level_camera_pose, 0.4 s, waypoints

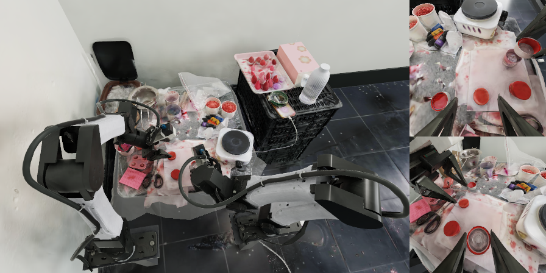R -27 702 336, -43 53 74, 88 4 48, 36. L -136 717 415, 70 71 10, 14 1 -99, 63. Camera 775, 0 84 54, 100 0 0
R493676334457553574588504548036 L466679354570571510514501401063

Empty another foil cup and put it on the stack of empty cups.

R494679335459552575587499549030 L466681353570571509515498401062
